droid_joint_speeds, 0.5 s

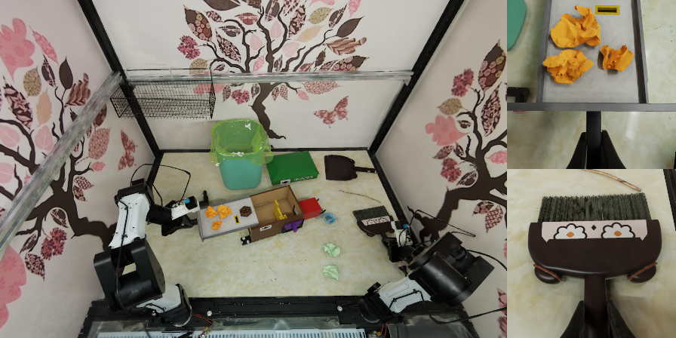R joints -59 88 25 -2 -44 -57, 232 -460 13, 75 12 -66, 15 -99 -1, 22. L joints 21 85 66 -75 36 97, 253 293 153, 15 -57 -81, -97 -26 0, 12. Camera -124 62 889, 64 0 -76, -2 -100 -1

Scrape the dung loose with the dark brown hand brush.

[0.30, -0.36, 0.46, -0.86, 0.04, -0.14, 1.00, 0.00, 0.00, 0.00, 0.00, 0.00, 0.00, 1.00]
